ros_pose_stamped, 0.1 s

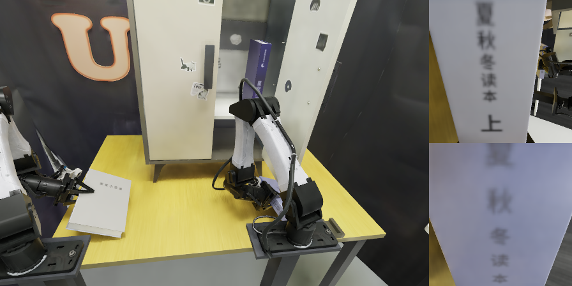R 250 -388 70, 13 -91 -40, 7 -40 92, 35. L 296 309 97, 16 -86 -49, 1 -49 87, 35. Camera -320 -17 683, 84 -15 -52, -14 -99 7
right_pose: {position: {x: 0.2496, y: -0.3875, z: 0.0695}, orientation: {x: 0.835, y: 0.064, z: 0.037, w: 0.545}}
right_gripper: {position: 0.0353}
left_pose: {position: {x: 0.2961, y: 0.3093, z: 0.0965}, orientation: {x: 0.862, y: 0.044, z: 0.064, w: 0.501}}
left_gripper: {position: 0.0355}

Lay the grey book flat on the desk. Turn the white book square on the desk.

right_pose: {position: {x: 0.2699, y: -0.3891, z: 0.0794}, orientation: {x: 0.826, y: 0.050, z: 0.066, w: 0.557}}
right_gripper: {position: 0.0000}
left_pose: {position: {x: 0.2963, y: 0.3093, z: 0.0965}, orientation: {x: 0.862, y: 0.044, z: 0.064, w: 0.501}}
left_gripper: {position: 0.0000}
